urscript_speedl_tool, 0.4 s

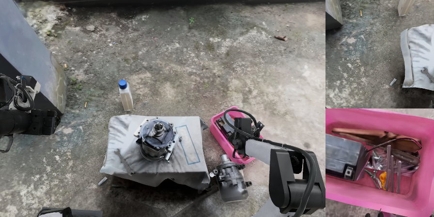R 379 876 318, 37 85 36, 65 4 -76, 5. L -344 536 257, 2 87 49, 100 2 -7, 92. Camera 1085, 2 87 49, 100 -2 0

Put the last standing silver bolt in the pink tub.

speedl(in_tool([0.030, 0.016, 0.236, 0.00, -0.15, 0.23]), a=5) # right
rq_move(255) # right
speedl(in_tool([0.000, 0.000, 0.000, 0.00, 0.00, 0.00]), a=5) # left
rq_move(0) # left
